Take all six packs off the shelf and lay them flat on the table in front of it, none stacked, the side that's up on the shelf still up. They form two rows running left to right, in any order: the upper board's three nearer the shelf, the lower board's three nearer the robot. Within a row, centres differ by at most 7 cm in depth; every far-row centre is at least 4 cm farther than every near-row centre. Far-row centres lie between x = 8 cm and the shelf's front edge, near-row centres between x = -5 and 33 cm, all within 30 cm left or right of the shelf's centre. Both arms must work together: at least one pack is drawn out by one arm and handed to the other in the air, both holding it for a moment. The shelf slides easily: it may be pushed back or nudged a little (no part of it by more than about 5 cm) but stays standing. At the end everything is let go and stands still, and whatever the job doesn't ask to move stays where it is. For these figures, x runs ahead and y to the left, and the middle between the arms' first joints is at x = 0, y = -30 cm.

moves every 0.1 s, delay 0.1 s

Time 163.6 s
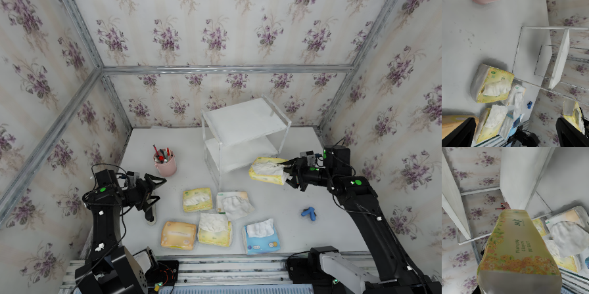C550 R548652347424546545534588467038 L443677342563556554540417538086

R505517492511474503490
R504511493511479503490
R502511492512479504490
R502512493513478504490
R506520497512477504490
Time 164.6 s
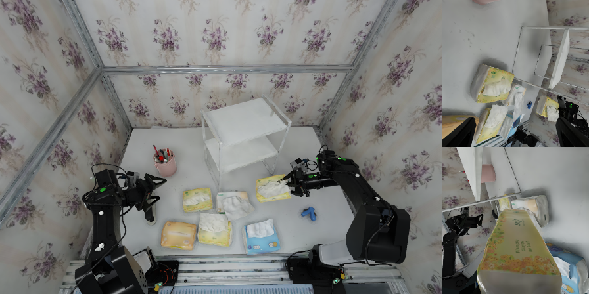C550 R557678345415551508549585482037 L443677342563556554540417538086

R506514507513486505490
R507516508513486503490
R508520510512487502490
R506526509510490501490
R503527507510494500490
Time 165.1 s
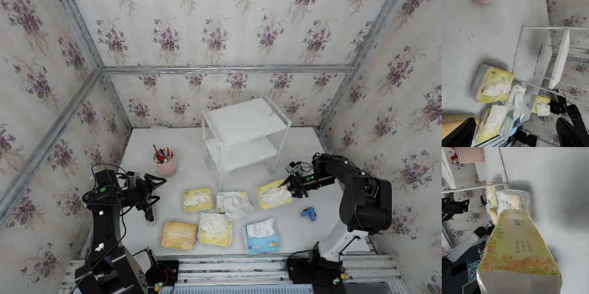C550 R560690345414551492551586493037 L443677342563556554540417538086

R500526508510497500490
R498526508509499500490
R497522510508501501490
R496518511508501502490
R496508511507501503490
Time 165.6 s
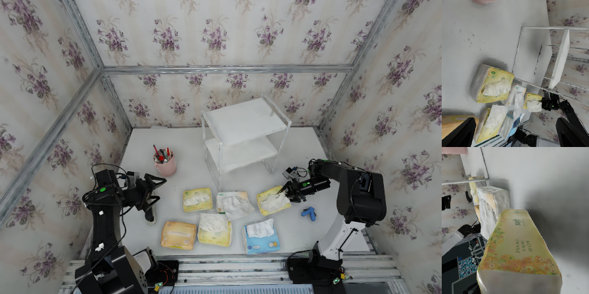C550 R562702345417555489555583498037 L443677342563556554540417538086

R496502511507501503490
R497507510507501502540
R497512510507501502540
R497514509506501502529
R497510508505501503500
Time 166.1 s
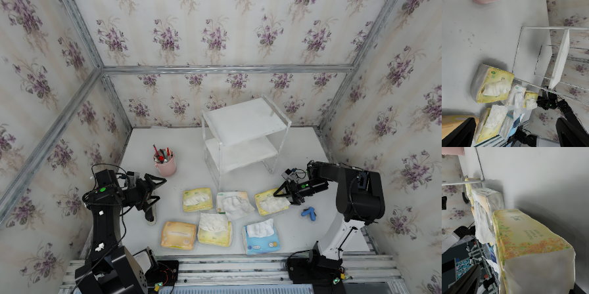C550 R561706345417555490556583499076 L443677342563556554540417538086

R507503509505501504500
R518498509505501504500
R527488511506502504500
R533479513506503505500
R523460514507505507500
